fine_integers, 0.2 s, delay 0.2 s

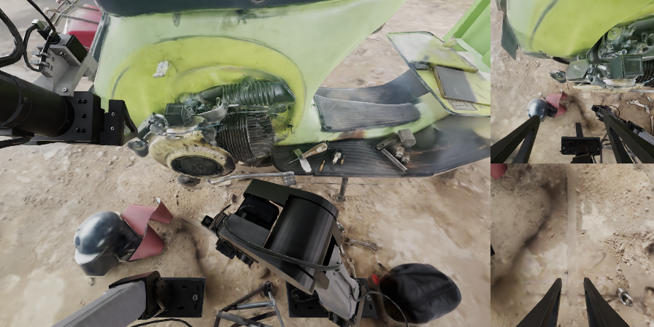R 158 77 58, 17 41 -90, 88 -47 -4, 34. L 272 256 505, 48 1 -88, 0 -100 -1, 92. Camera 61 7 747, 51 -1 -86, 0 -100 1
15763,7656,5799,-24288,-14401,-5319,3384,27223,25609,50451,-30292,-11,-7801,9200

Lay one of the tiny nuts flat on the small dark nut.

14814,8112,3782,-25844,-13479,-5043,3458,27213,25602,50454,-30294,-7,-7801,9200
